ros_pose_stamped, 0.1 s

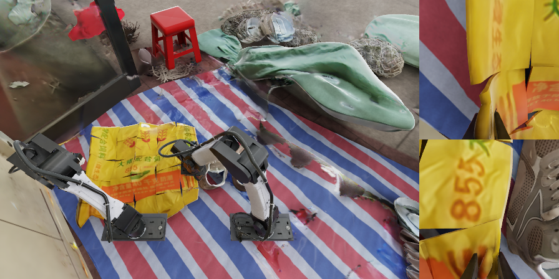R 258 41 107, 28 10 -96, 3 -99 -10, 19. L 192 498 109, 17 -13 -98, 9 -98 15, 14. Camera -182 -25 1020, 55 -1 -83, 0 -100 1
right_pose: {position: {x: 0.2580, y: 0.0412, z: 0.1070}, orientation: {x: -0.989, y: -0.007, z: -0.140, w: 0.050}}
right_gripper: {position: 0.0188}
left_pose: {position: {x: 0.1916, y: 0.4975, z: 0.1086}, orientation: {x: 0.992, y: 0.052, z: 0.084, w: 0.072}}
left_gripper: {position: 0.0135}

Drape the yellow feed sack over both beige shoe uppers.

right_pose: {position: {x: 0.2919, y: 0.0472, z: 0.1663}, orientation: {x: -0.982, y: -0.007, z: -0.173, w: 0.075}}
right_gripper: {position: 0.0000}
left_pose: {position: {x: 0.2192, y: 0.5263, z: 0.1794}, orientation: {x: 0.993, y: 0.044, z: 0.109, w: 0.004}}
left_gripper: {position: 0.0000}
